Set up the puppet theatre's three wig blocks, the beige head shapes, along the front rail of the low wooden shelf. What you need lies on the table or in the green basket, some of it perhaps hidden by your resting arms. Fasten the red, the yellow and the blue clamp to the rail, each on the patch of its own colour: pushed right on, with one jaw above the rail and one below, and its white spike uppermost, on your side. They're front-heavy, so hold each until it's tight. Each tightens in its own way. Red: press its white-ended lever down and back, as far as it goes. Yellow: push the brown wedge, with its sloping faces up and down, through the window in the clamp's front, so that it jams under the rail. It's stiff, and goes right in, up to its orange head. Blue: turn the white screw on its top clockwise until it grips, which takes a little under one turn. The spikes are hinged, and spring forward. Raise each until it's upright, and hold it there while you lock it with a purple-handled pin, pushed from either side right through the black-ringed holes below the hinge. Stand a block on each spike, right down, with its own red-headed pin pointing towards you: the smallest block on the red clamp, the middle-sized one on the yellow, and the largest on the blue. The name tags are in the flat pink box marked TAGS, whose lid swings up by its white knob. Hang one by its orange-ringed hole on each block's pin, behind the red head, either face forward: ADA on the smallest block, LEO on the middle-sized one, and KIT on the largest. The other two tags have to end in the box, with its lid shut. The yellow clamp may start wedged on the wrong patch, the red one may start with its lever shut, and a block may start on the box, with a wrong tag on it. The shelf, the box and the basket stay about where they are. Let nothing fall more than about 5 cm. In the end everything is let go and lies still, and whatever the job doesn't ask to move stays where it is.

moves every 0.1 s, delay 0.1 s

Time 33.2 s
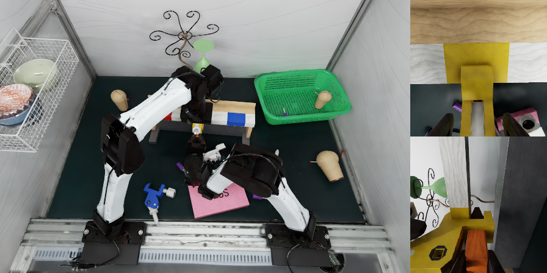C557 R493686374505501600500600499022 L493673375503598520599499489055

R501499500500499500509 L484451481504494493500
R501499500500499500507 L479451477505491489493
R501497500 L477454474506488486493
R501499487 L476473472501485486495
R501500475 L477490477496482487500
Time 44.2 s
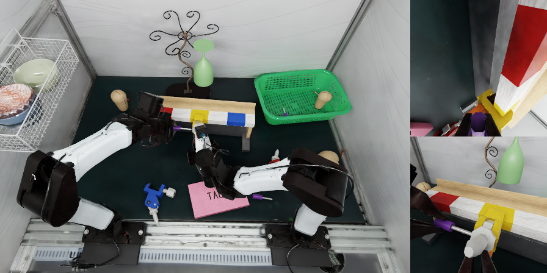C557 R491672362471518594596499529010 L472680374539577551509442581015

R501482502502500505500 L502499503
R501477502503501506500 L501498503
R501478501503500506500 L501498503
R502477503503501506500 L501498504
R503477505503501506500 L501498503
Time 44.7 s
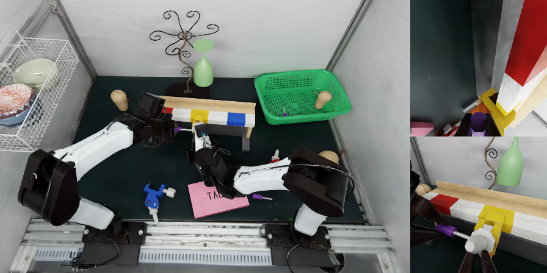C557 R491671363471517594596500529010 L473681374539577550509443581015

R503478508503502506500 L500498502
R504478511503503506500
R504478512503503507500
R505478514503504507500
R506478517503505507500
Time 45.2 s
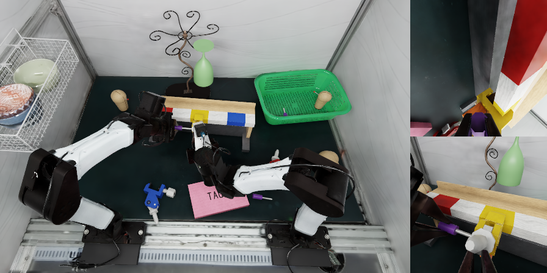C557 R491670363471518594596500529010 L473680374539577550509442581015

R507477518504505507500
R508478517504505507500
R508480516504505507500
R509481515504506507500
R509481515504506507500
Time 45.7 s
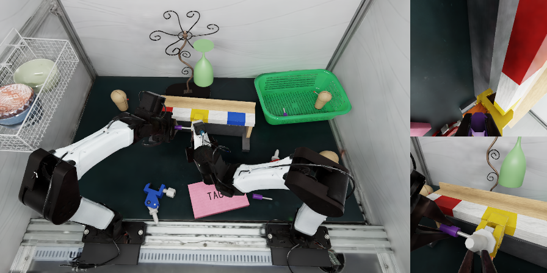C557 R490669363470518594595500530009 L473680375539577551508442581015

R509481515504506507500 L500502499
R509481515503506507500 L500502499
R509481515504506507500 L501502499
R509481515504506507500 L501501499
R509481515504506507500
R509481515504506507500
R509481515504506507500
R509481515503506507500
R509481515504506507500
R509481515504506507500
R509481515504506507500
R509482515503506507500
R509481515504506507500
R509481515504506507500
R509482515504506507500
R509482515504506507500
R509482515503506507500
R509482515503506507500
R509481515504506507500
R509481515504506507500
R509481515504506507500
R505485504502502505500
R501487495502499503500
R501488493501499503500
R504482498502500505500
R508476504503502507500
R508475506503503507500
R508475507503503507500
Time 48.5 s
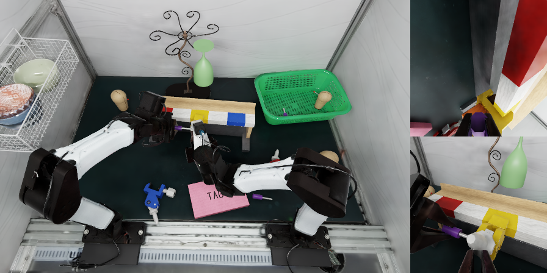C557 R490668363469517594595501531009 L473680374539577550509443582015

R507481508503503505500
R506486508502503504500
R506489507502503503500
R506492506501503503500
R506495506501503502500
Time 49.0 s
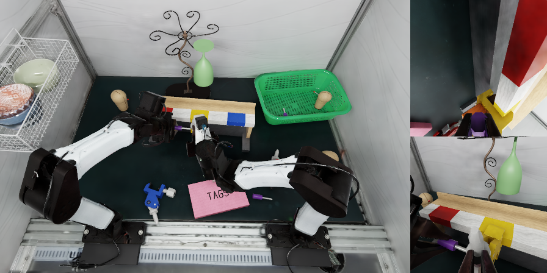C557 R491665366471515594596503529010 L473680374539577550509443582015

R506497506501504501500
R506499506501504501500
R506500505500504500500
R506501503500503500500
R506502502
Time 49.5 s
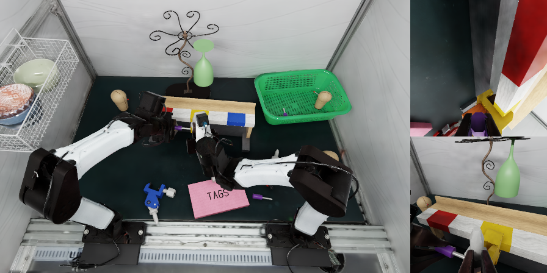C557 R491663368472514595596504528010 L473680374539577550509443582015

R506503501
R506503501
R505503501
R505503501
R505503501
R505503501
R505503501
R505503501
R505503501
R505503500
R504503500
R504503500
R504503500
R503504500
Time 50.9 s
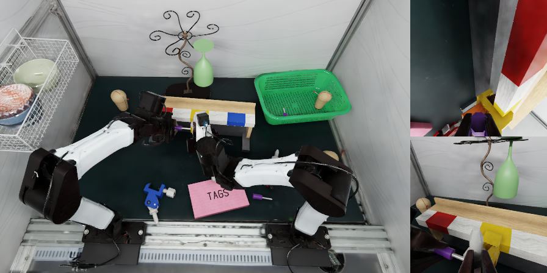C557 R491663368472513595596505527010 L473680374539577550509443581015

R503504500
R502504500
R502503500
R502504500
R502504500
R502504500
R502503500
R502503500
R502503499
R501503498
R501503497
R500503496
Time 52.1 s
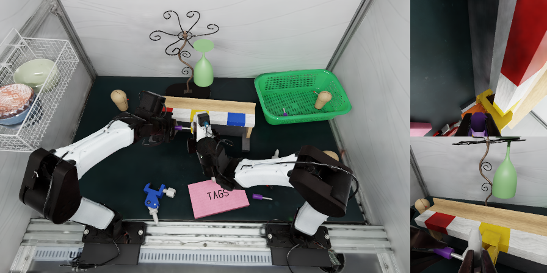C557 R492663368474513596596505526010 L473680375539577550509442581015

R500503496
R499502497
R496500497500496500500
R491498496500494501500
R484492494501491504500
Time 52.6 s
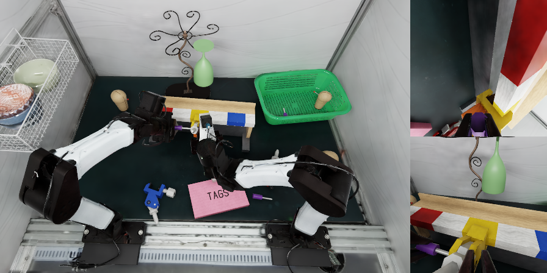C557 R496666369481515597598501519009 L473680375539577550509442581015

R482489494501491505500
R484489495501492505500
R487489496501494505500
R489489496501495504500
R493490498502497504500
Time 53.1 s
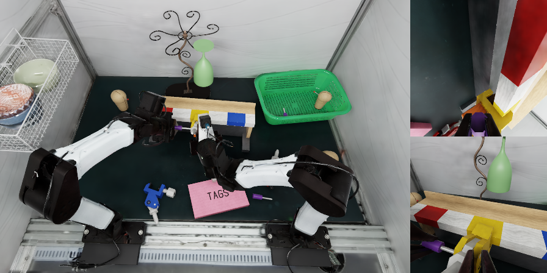C557 R494666368476516596597502524009 L473680374539577550509443581015

R496491499502499503500
R499493500
R500495500
R500496500
R500497500
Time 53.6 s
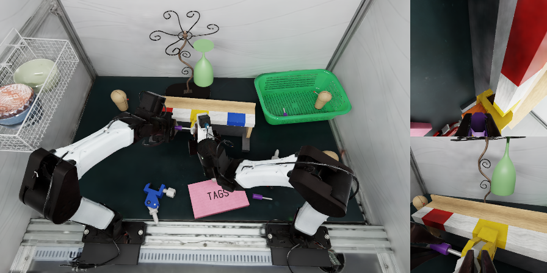C557 R493664368474514595596504526009 L473680374539577550509443581015

hold
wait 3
L494500500
L488500501
L484500501
L480499502
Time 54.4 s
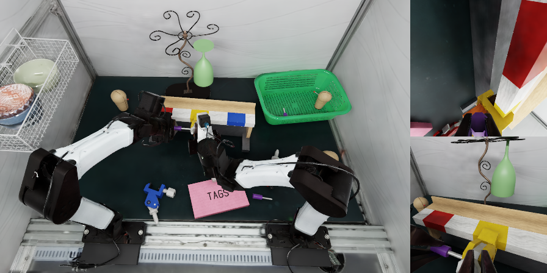C557 R493664368474513596596504526009 L472681375539577550508443582015

R502500495 L486497500
R503500490 L493497499
R506499483 L498497497
R508502479 L499498497
R511508486498501498500 L498498498
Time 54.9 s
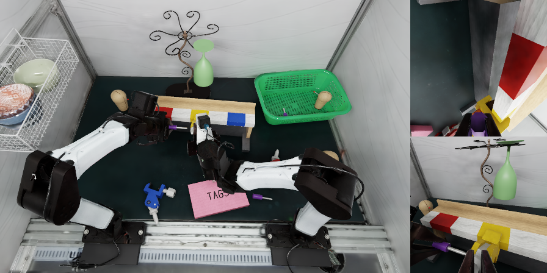C557 R492660364472511595596506527009 L468681375539577550508443582015

R512513489497502496500 L498498498
R513515490497502496500 L498498498
R512515488497502496500 L498499498
R511514491498502496500 L498501499
R510514494498502497500
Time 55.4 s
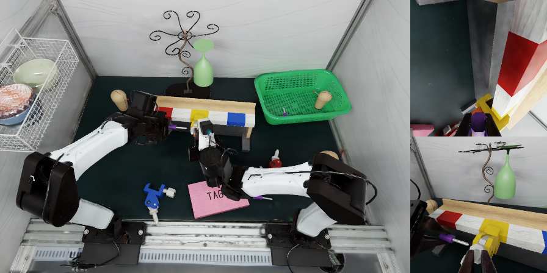C557 R493658359471510595596507528009 L468680375540577551509442581015

R511515494498503496500
R511514492498502496500
R510512491498502497500
R511512492498502497500
R510514495497502497500
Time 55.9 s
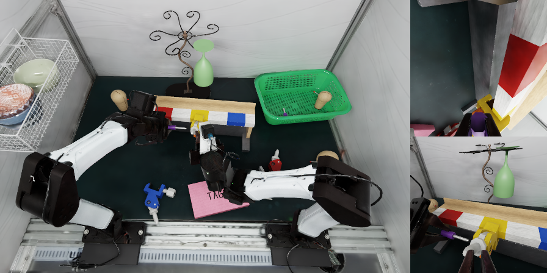C557 R494658355471510595596507528009 L467680375539577550509442581015

R509515498497502496500
R508516500497502496500
R508516500498502496500
R507515500498502496500
R507515500498502496500
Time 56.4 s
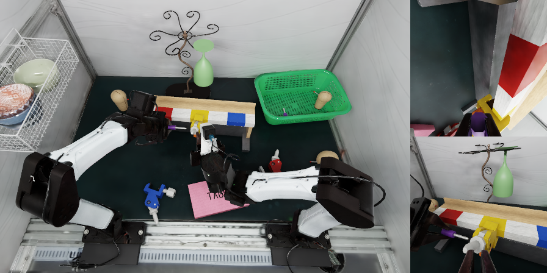C557 R495658354472511595596507528009 L467680375539577550509442581015

R505512500498501497500
R504509500
R502506501
R501502501
hold
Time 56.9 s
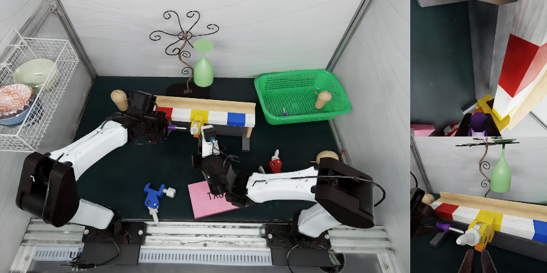C557 R496661354473513595596505527009 L467680375539577550509442581015

hold
R501508496499501498500
R501516491498502497500
R496521492498502496500
R490525495497502494500
R486525503498503494500
R483519509498504496500
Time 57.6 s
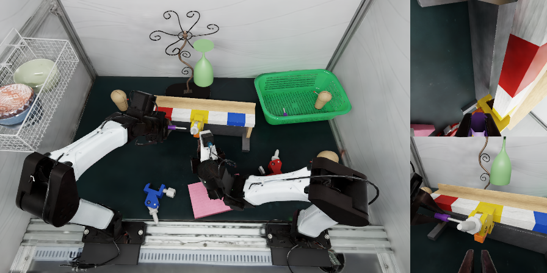C557 R495668352475517595597501525009 L467680375539577550509442581015

R482508514 L501501503507501499490
R484501517 L502502507513502498490
R488499518 L502500509526504497490
R489500518 L502487513538505495490
R489500516 L510474513541506494490
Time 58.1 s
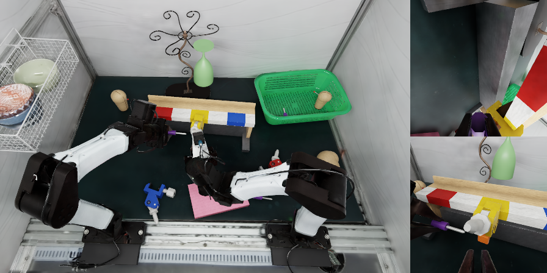C557 R491672357479519596598499521009 L467688373541574554511437577015

R488500514 L518463514539505494490
R490498509501497501500 L518458517531503495490
R490497506502497501500 L513461514523501496490
R491496503502497501500 L505468512516499497490
R492497503 L502476508512499498490
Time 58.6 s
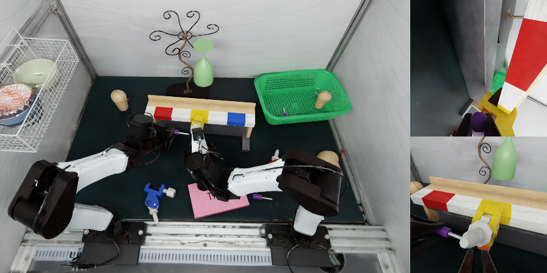C557 R490673361479519596598499521009 L470685375548553570510418556015

R493499502 L502482505509500499490
R493500502 L502485504507500500490
R494499502 L502487503506500500490
R496498502 L501491502504500500490
R498496501 L501495501
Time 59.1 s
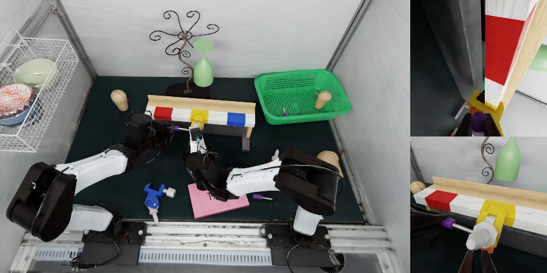C557 R489673361478519596597499523009 L470681376548547574509414549015

R499498501 L500498501
hold
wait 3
R500494500500500501500 L503500500
R500487499501500503500 L507500500500502500490
R502482502502501505500 L506500500
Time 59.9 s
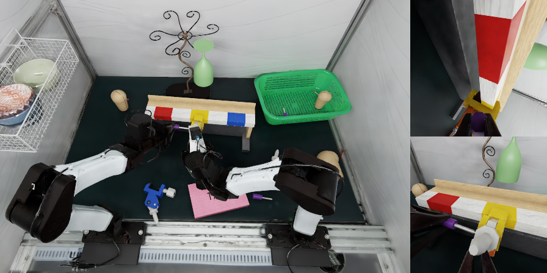C557 R488672361477518596597499523009 L471680376548546575509413548015

R504477504502502506500 L504500501
R504477504502502506500 L502500502
R504475506502502507500 L502500502
R505473508503503507500 L502500502
R506475510503503507500 L502500502
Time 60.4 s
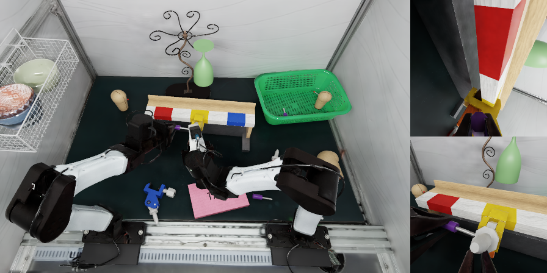C557 R488671362477518596597499523009 L471680376549546574510413548015

R507477512503504507500 L502500502
R507479511502504506500 L502499502
R508479514503505506500 L502498501
R509478517503505507500 L501498501
R509478518503506507500
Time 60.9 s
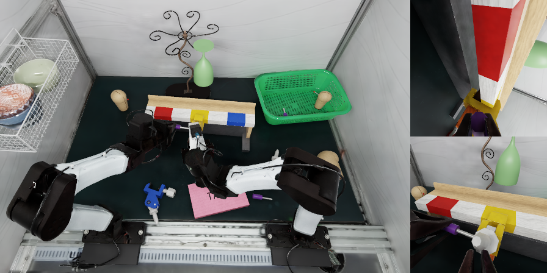C557 R488670362478517596597500523009 L472679377549546574510413548015

R509478517503506507500
R509478517503506507500
R510480517503506507500
R511481517503506506500
R512482516503506506500
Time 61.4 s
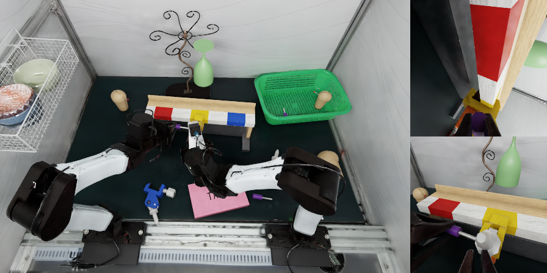C557 R487669363477517596597501523009 L472679377549546574510413548015

R512483516502506506500
R512483516502506506500
R513483516502506506500
R513484516503506505500
R513484516502506505500
R513484516502506505500
R514485516502506505500
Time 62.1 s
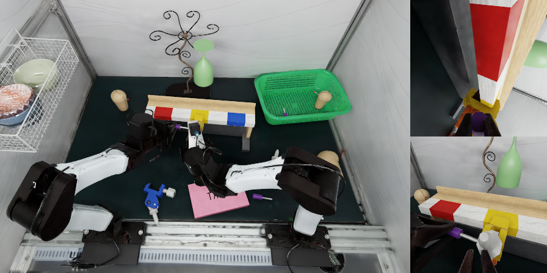C557 R487668363477516596597502523009 L472679377549546574510413548015

R514487515502506504500
R515490514502506503500
R515492513501506502500
R515493512501506501500
R515495511500506500500
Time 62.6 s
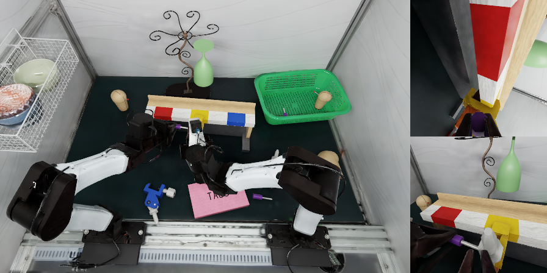C557 R487666365476514596597506523009 L472679377549546574510413548015

R515497509500506500500
R514498507500506499500
R514500506500506498500
R514500506500506498500
R513500505500505498500
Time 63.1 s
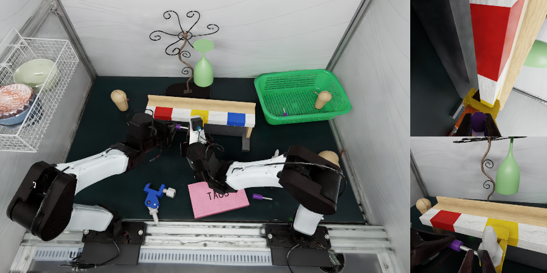C557 R487665366477513596597507522009 L472679377549546574510413548015

R513501505500505498500
R512501505500505498500
R511502504500505498500
R507504501499503498500
R504506499499502498500
R504506499499502498500
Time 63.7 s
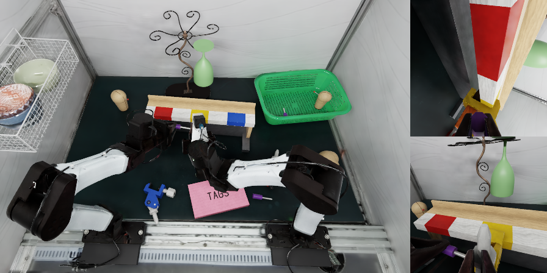C557 R489663367479512597598507520009 L472679377549546574510413548015

R499507489499499497500
R494508480498495496500
R488508474498491497500
R489503480498492498500
R491496488500494501500
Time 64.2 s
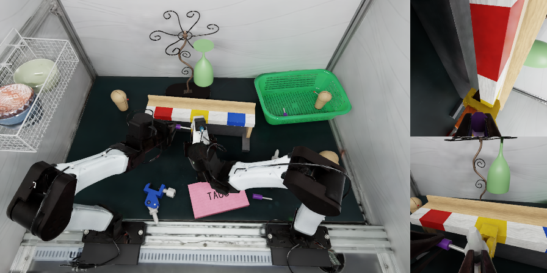C557 R491665365482515597598503518009 L472679377549546574510413548015

R492490494501496504500
R492486498501496506500
R493488500501497506500
R494489503501498505500
R492490502501497505500
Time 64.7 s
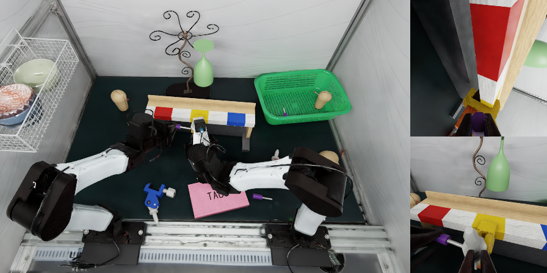C557 R492666365482516597598501518009 L472679377549546574510413548015

R492492504501498505500
R493494506501498504500
R493496506501498504500
R492498504500498503500
R490500500500497502500
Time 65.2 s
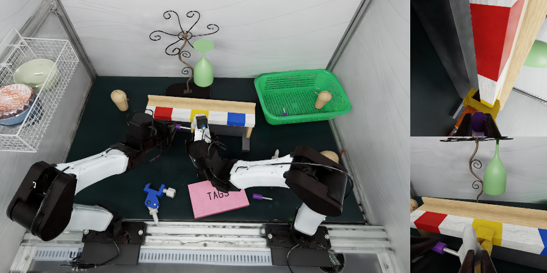C557 R494664367485514598599503515009 L472679377549546574510413548015

R485501497499495502500
R480500493500493503500
R479500492500492503500
R481500492500492503500
R484498493500493503500
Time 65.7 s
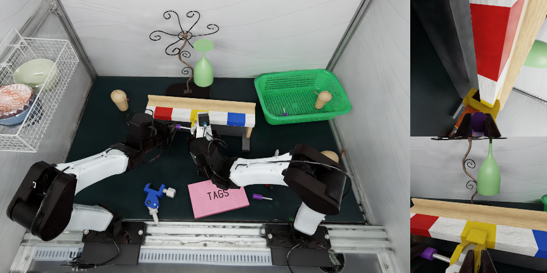C557 R495665369487515598599502512009 L472679377549546574510413548015

R489497495500495503500
R492496497500497503500
R492496497500497503500
R492496497500497503500
R493497497500497502500
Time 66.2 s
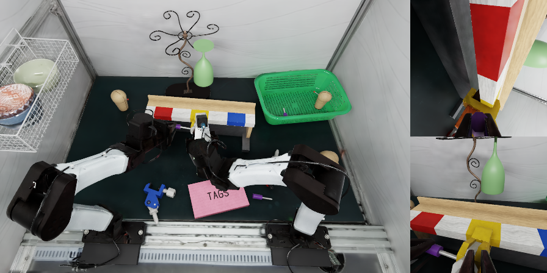C557 R493665369486515598599503514009 L472679377549546574510413548015

R494497498500497502500
R496498499
R498499500
hold
hold
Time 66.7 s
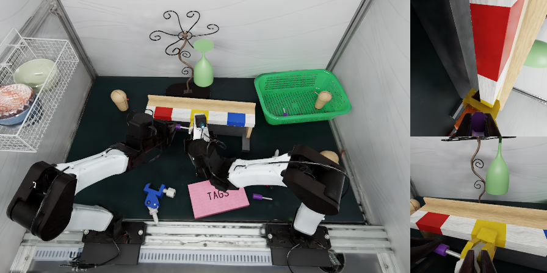C557 R492664368483515597598505517009 L472679377549546574510413548015

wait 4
R501500498
R501500496
R501500495500500499500
R501500494
R502501495
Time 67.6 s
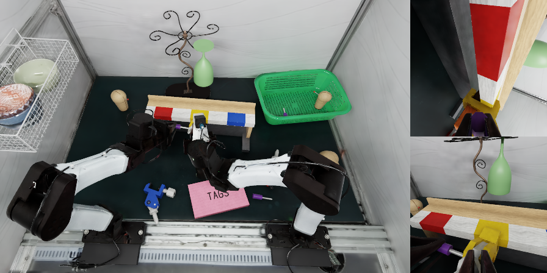C557 R491664367481514597598505518009 L472679377549546574510413548015

R504501496
R504501498
R505501498
R505501499
R505501499
R505501499
R505501499
R505501499
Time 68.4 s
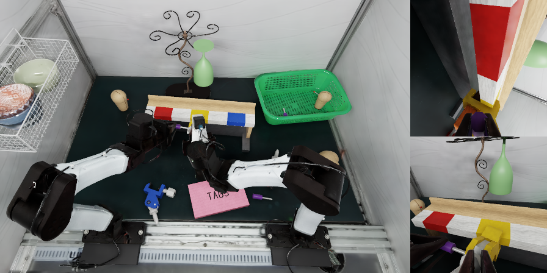C557 R490664366481514597598506519009 L472679377549546574510413548015

R505502500
R505502501
R505503501
R505503502
R504503502
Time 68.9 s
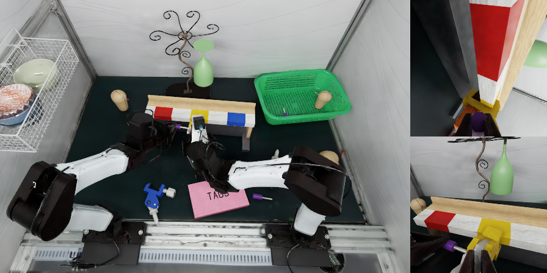C557 R490664366480514597598505519009 L472679377549546574510413548015

R503501502
R503500502
R502500502
R502500501
hold
R501500502 L499501500
R502500503 L498502501
R502500504 L498502501
R502500505 L499502500
R501500504
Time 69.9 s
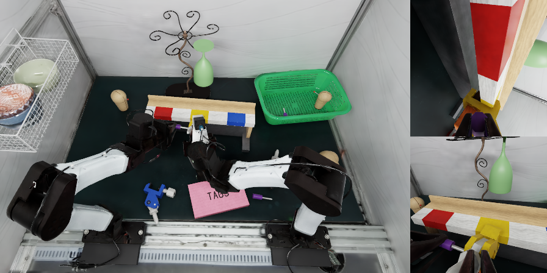C557 R491664366481515597598504519009 L472679377549546574510413548015

R499500502
R498500501
R498500500
hold
hold
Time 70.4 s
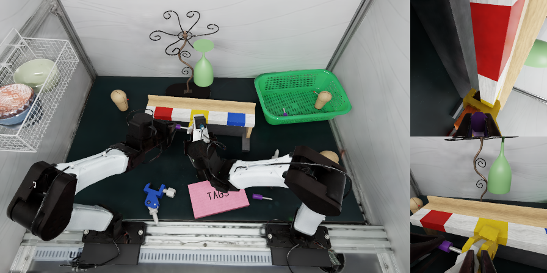C557 R491664366481515597598505518009 L472679377549546574510413548015

hold
hold
hold
L500502500
L500503500
L502503500
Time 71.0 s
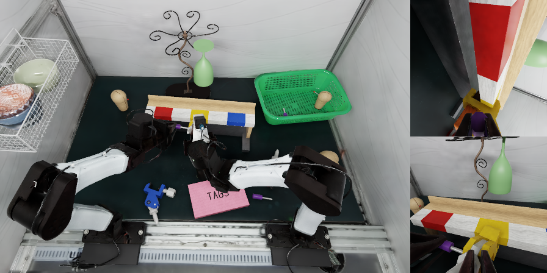C557 R491664366481515597598505519009 L472679377550546574510413547015

L505503498
L506503498
L508502497
L510501495499500500490
L500500500500500500490
L500500500
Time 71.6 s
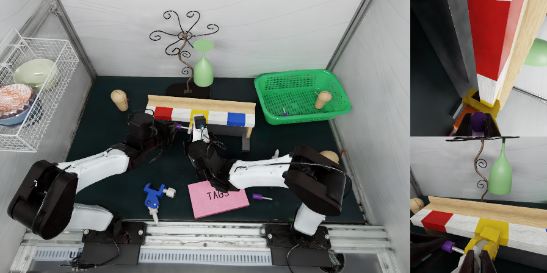C557 R491664367481515597598505519009 L473679377550545574510412547015

L499500499
hold
L498500499
L496500499500499500490
L498501498
L501501496500500500490
L502500496
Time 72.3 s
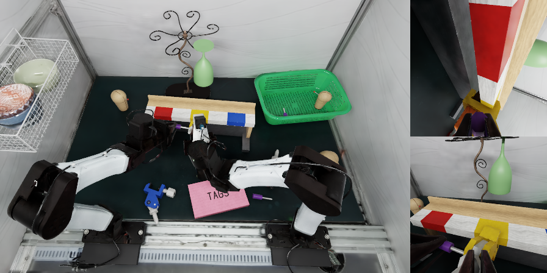C557 R491664367481515597598505519009 L472680377549545574510412547015

L502500496
L501500497
L501500497
L501500497
L500500497
L500500497
L500500498
hold
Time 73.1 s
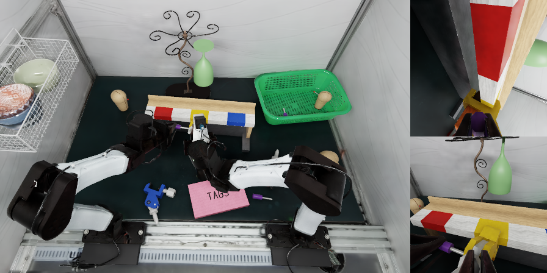C557 R491664367481515597598505519009 L472680377550545574510412547015

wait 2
L494500501
L488500502
L483500503
L481500503
R500499494 L487499502
